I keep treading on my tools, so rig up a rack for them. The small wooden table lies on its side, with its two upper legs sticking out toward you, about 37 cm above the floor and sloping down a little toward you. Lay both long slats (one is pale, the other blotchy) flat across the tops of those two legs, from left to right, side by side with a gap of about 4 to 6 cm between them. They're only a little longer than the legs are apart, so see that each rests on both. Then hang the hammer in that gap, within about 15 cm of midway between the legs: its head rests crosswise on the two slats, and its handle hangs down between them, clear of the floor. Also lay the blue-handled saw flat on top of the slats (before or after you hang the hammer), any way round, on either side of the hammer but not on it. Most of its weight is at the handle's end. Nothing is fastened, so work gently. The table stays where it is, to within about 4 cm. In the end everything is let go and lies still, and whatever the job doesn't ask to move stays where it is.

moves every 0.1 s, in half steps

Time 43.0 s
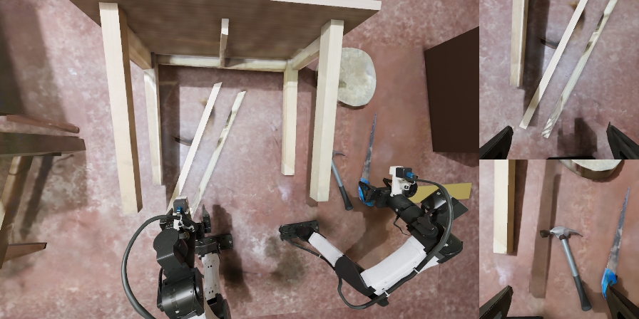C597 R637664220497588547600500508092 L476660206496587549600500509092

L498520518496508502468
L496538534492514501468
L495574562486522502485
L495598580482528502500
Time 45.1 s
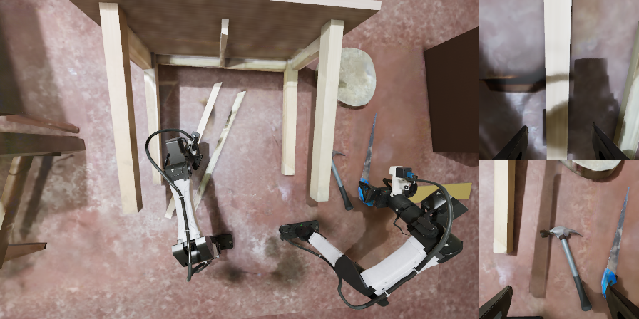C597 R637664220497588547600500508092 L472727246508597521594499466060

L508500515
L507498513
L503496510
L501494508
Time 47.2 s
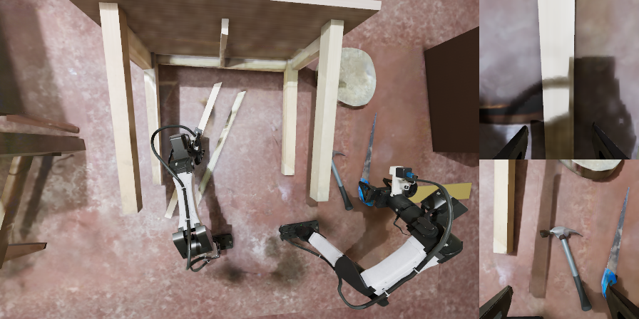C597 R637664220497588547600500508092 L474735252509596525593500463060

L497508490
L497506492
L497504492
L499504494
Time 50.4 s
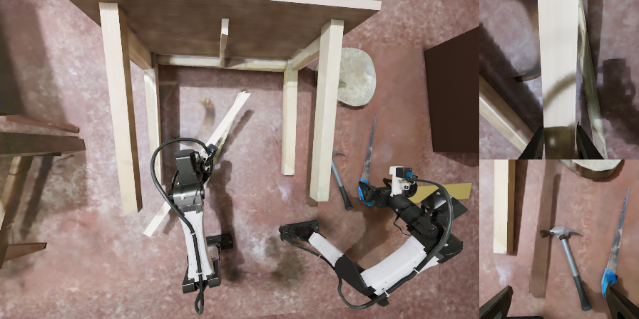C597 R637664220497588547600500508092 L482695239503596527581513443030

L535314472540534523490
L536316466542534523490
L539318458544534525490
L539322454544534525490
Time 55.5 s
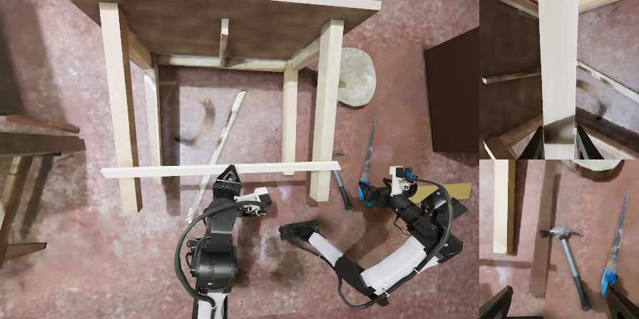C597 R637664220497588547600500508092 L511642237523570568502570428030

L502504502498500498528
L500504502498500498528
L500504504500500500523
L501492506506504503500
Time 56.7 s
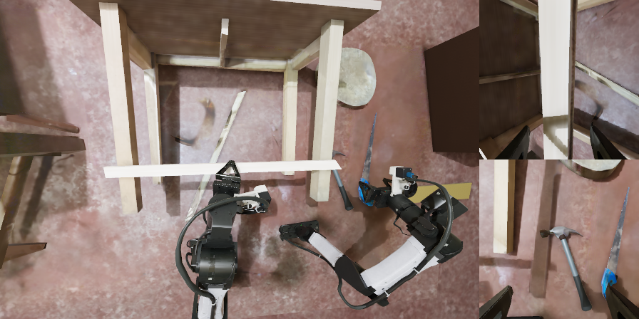C597 R637664220497588547600500508092 L511644237522571566503568426057

L500492496
L500492498
L500492496
L500492498
L500492498
L500494498
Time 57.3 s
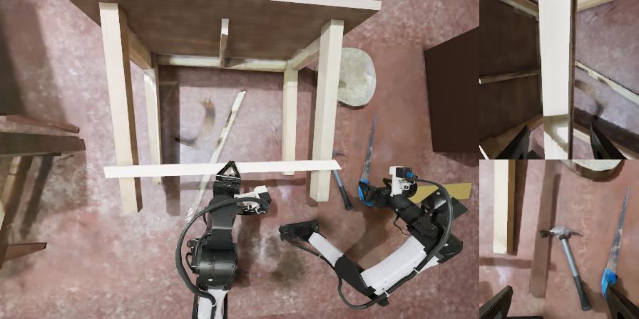C597 R637664220497588547600500508092 L511643237522571567503568427057

L500494500
hold
hold
hold
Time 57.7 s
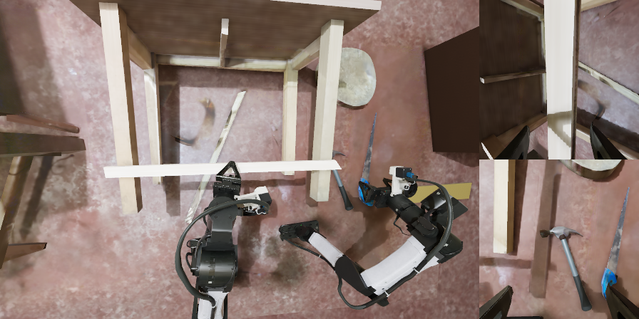C597 R637664220497588547600500508092 L511642237522570568503569428057

L500504500
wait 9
L492490485498496500500
L485478472498492500500
L478470447494476499500
L474474427490460499500
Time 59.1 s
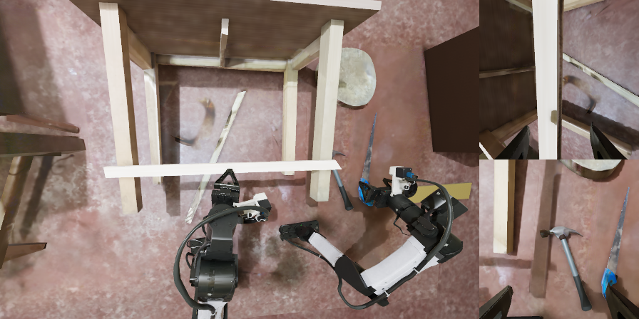C597 R637664220497588547600500508092 L510642230518575564505564423057

L486514424484444496500
L496548431482434496500
L499602452476432495500
L501636476474432495500
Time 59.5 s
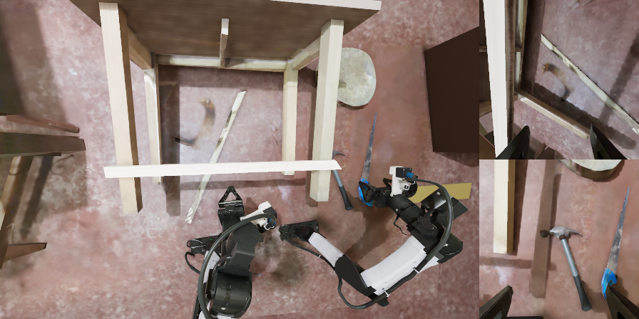C597 R637664220497588547600500508092 L512650218504582557525555420057

L500654496477436493500
L500656500479442494500
L498650500483446490500
L498648500485450488500
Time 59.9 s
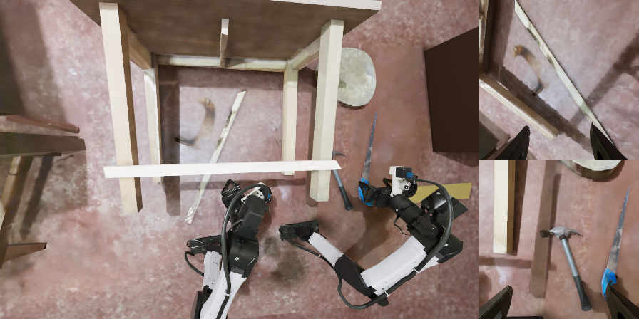C597 R637664220497588547600500508092 L514677219493589546546543423057

L494648501484452484500
L489650505480452482500
L481648522475452473500
L472654537470450466500
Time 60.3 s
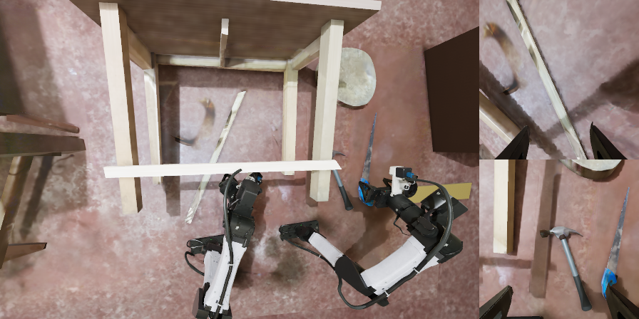C597 R637664220497588547600500508092 L513698223492593537566533433057

L458646554472450459500
L453638559475452453500
L449612559479456455500
L452590555481460458500
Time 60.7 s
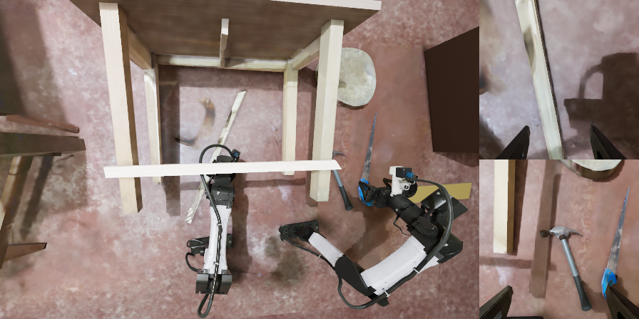C597 R637664220497588547600500508092 L503719233502597524586510450057

L466562551489470471500
L474542551498480480500
L489524531501488488500
L494516517501492492500
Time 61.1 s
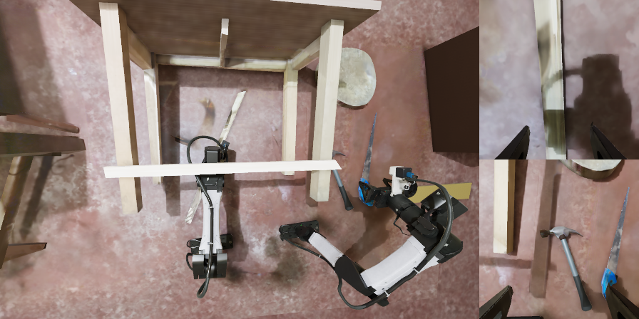C597 R637664220497588547600500508092 L499726239508597522591502459057

L497508512501494494500
L495508509501496494500
L495508509500496496500
L495508509
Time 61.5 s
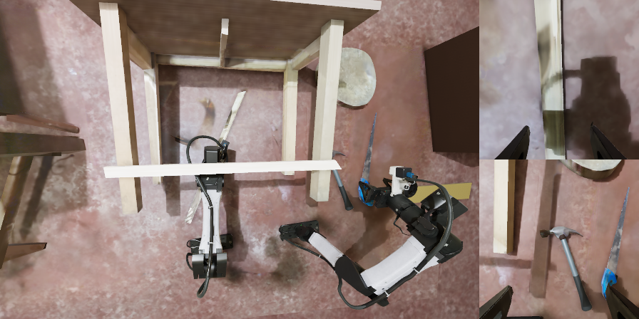C597 R637664220497588547600500508092 L499726239509597522591501459057

L493506507
L495504506
L498500504
hold
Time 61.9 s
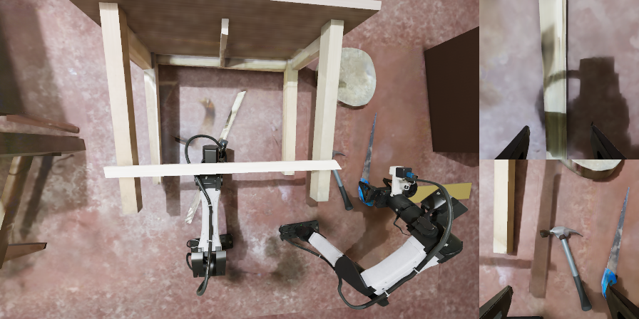C597 R637664220497588547600500508092 L499727240510597522592500461057

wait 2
L499518506
L499538510
L497548508498498500500
L498552498
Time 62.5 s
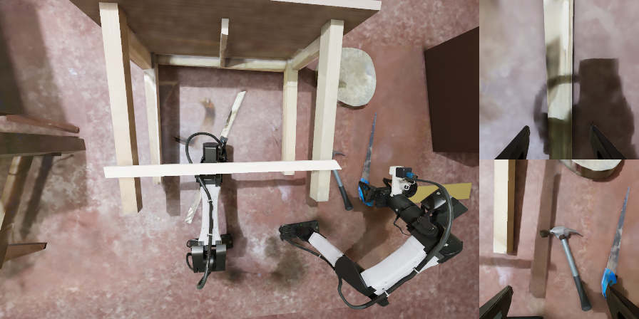C597 R637664220497588547600500508092 L499730244510596525592501461057

L499544490
L500540484494498501500
L498532478492500501500
L499528474492500501500
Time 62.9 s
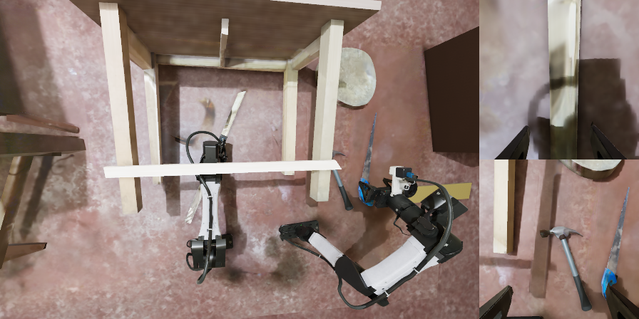C597 R637664220497588547600500508092 L499733246510596527592501462057

L499524474492500501500
L499522474492500501500
L499522474492500501500
L499520474492500501500
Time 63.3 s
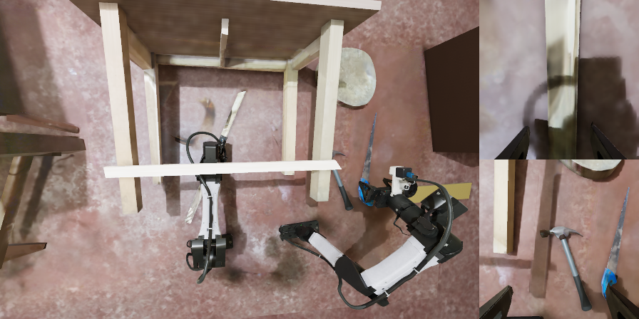C597 R637664220497588547600500508092 L499735244510596525592501462057

L500514482494500501500
L499506490
L499504494
L498502496
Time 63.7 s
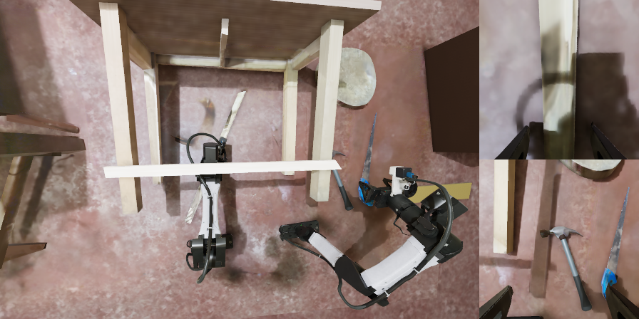C597 R637664220497588547600500508092 L499736243510597523592500462057

hold
hold
L500500500500500502460
L500500500500500502460
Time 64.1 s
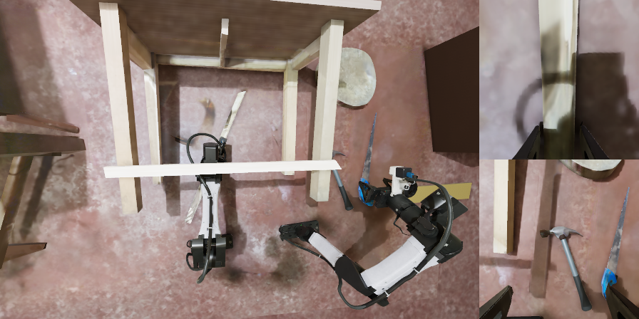C597 R637664220497588547600500508092 L499736243510597523592500462037

L500500500500500500463
L502500500500500500470
L502500498500500500470
L502500498500500500470
L502500498
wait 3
L500488500500502500490
L502476500500504500490
L497442490504520498490
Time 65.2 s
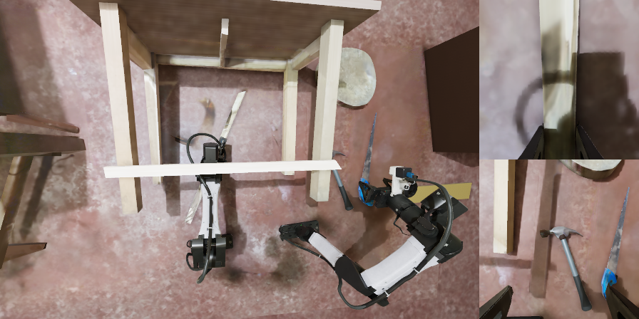C597 R637664220497588547600500508092 L499736243510597523592500462030

L492410479508534497490
L476378459521556496490
L464358446535572494490
L460348427541580496490
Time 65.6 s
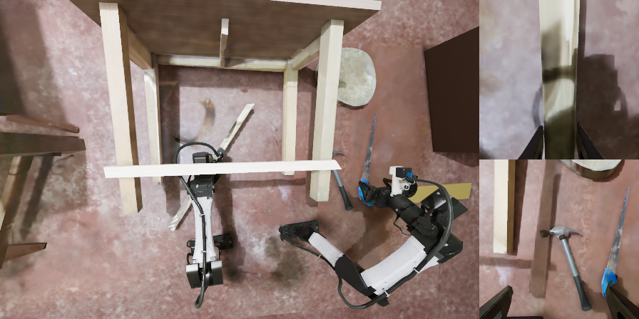C597 R637664220497588547600500508092 L494724233515597521585498447030

L465352420542582499490
L476356423544580503490
L482354426546576505490
L492350429549572510490
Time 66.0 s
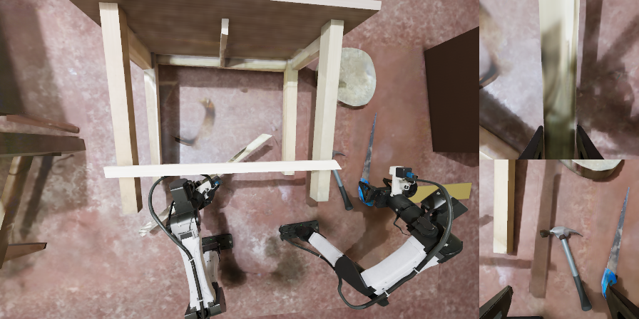C597 R637664220497588547600500508092 L487700213524593527560507421030

L495340437553568514490
L502324450559558517490
L507318455563550517490
L513316469560534519490
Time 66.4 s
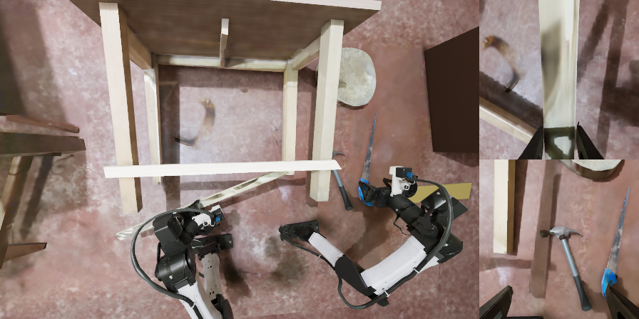C597 R637664220497588547600500508092 L486677200526588540540528413030

L516316484556520518490
L530322503550512522490
L541332515544506525490
L575354534537516528490
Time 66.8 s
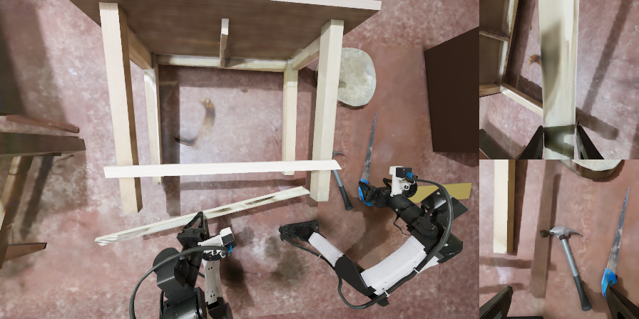C597 R637664220497588547600500508092 L492650200520578559526553420030

L595376549531520530490
L595430569518526520490
L582470580511526513490
L554494572505518507490
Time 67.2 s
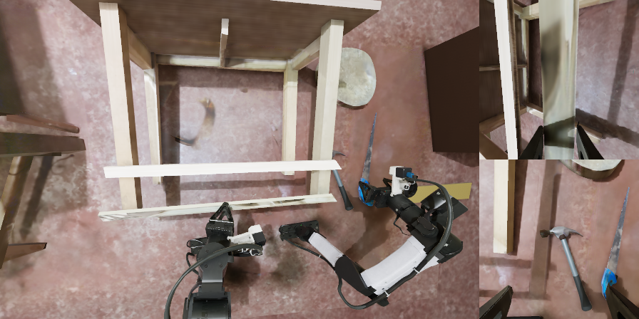C597 R637664220497588547600500508092 L508643212523577559506560420030

L540496559506514503490
L519482530508508501490
L515472512512508497490
L512474503510506497490
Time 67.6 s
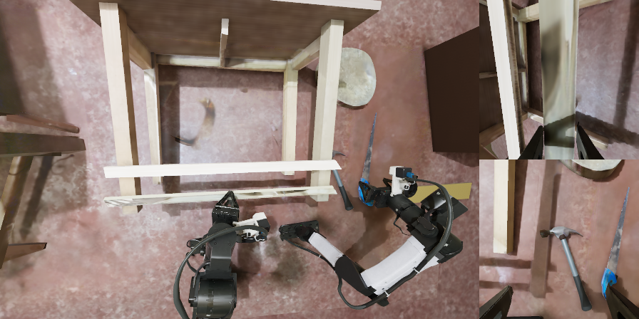C597 R637664220497588547600500508092 L511645217523578558503559419030

L512474501510506497490
L512474501510506497490
L512474501510506497490
L510476501510506497490
L508482499506506499490
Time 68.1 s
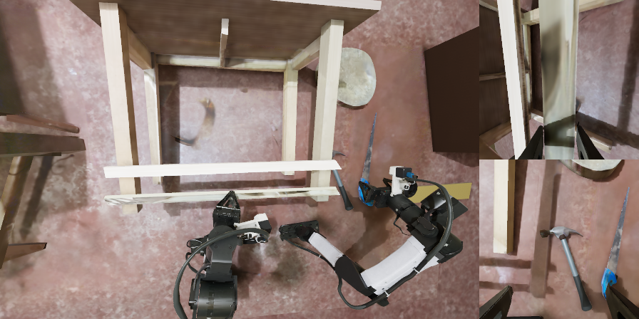C597 R637664220497588547600500508092 L511643218524577560503561421030

L506488497504504498490
L502494498
hold
hold
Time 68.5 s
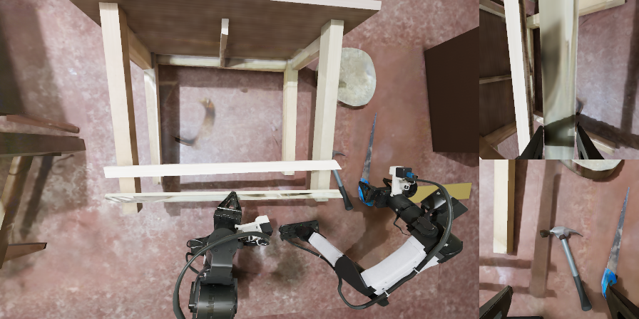C597 R637664220497588547600500508092 L512641217526575561502562422030

hold
hold
L496510498500498502490
L496518498500496502490
L496524496
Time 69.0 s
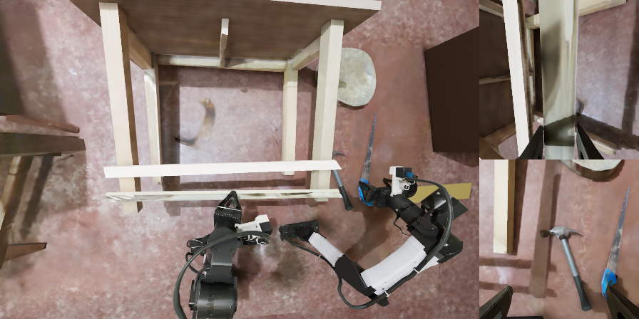C597 R637664220497588547600500508092 L512642218526575561501563422030

L497524494500496504490
L497520494
L499520492
L498516496
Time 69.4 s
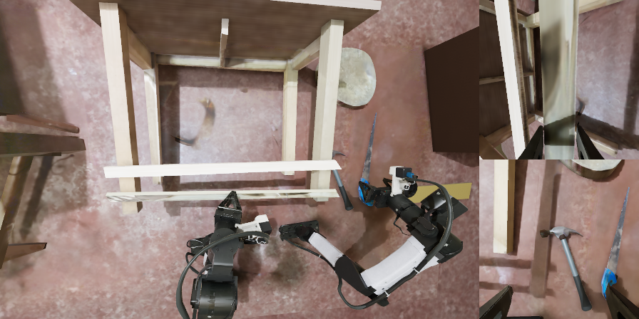C597 R637664220497588547600500508092 L512644217525574562500564423030

L498514496496494500490
L498512498496494500490
L498510498496494498490
L498510498496494498490
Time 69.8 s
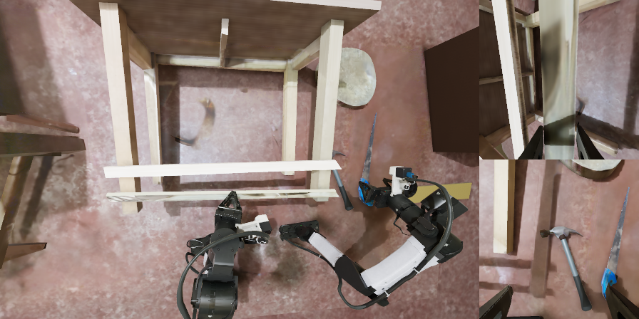C597 R637664220497588547600500508092 L512644217524574563500565424030

L498510498496494498490
L498510498496496500490
L498510498496496500490
L498510500496496500490
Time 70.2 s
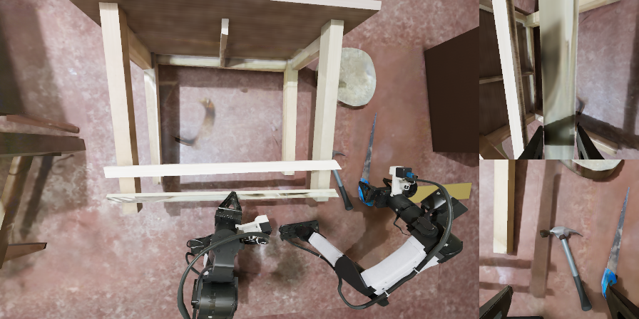C597 R637664220497588547600500508092 L512644217524574563500565424030

L498510500
L498510502
L498508502
L498508502
L498508502
L498508502
L498508502
L498508502
L500508502
L500508502496498500528
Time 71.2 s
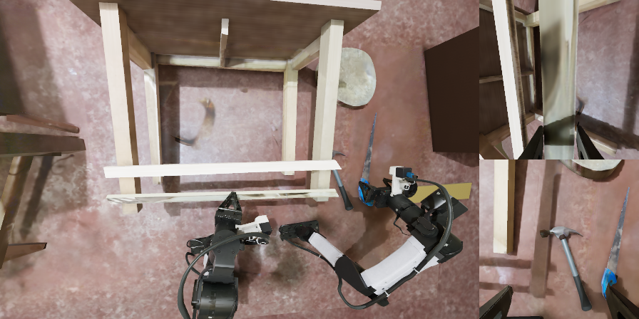C597 R637664220497588547600500508092 L512645217524574563501565424032

L500508502496498498528
L500506502498500500522
L500488502506504503500
L500482498508506503500
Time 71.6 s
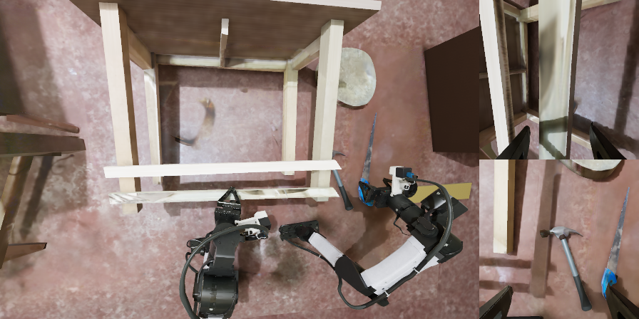C597 R637664220497588547600500508092 L512648217523577560505560420057

L500482498508506503500
L500482498508506503500
L500482498508506503500
L502482498508506501500
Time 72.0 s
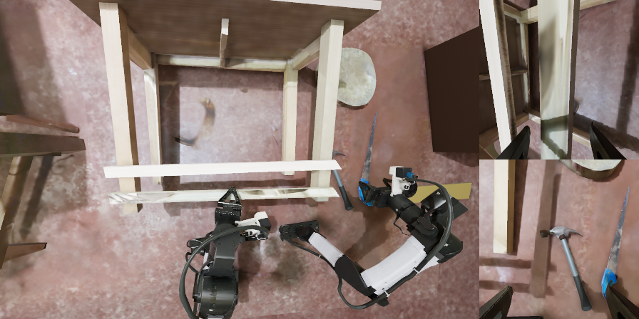C597 R637664220497588547600500508092 L512647217523576560503561421057

L502486498506504501500
L502490498
L502492498
L502494498
